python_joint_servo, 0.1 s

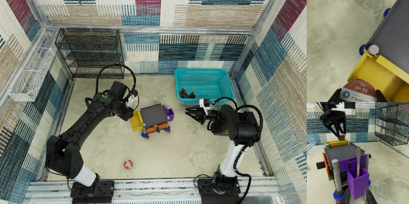R joints -6 111 36 88 -85 13, 341 -172 165, 19 98 2, 98 -19 -1, 20. L joints -24 87 77 -55 7 13, 322 139 183, 32 -28 -91, -63 -78 2, 42. Camera -168 33 982, 57 -3 -82, -2 -100 1
right.servo_j([-0.105, 1.931, 0.637, 1.531, -1.484, 0.231])
right.gripper.move(0.020)
left.servo_j([-0.424, 1.520, 1.350, -0.964, 0.123, 0.233])
left.gripper.move(0.042)

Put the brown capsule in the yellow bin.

left.servo_j([-0.454, 1.485, 1.345, -0.939, 0.153, 0.243])
left.gripper.move(0.038)
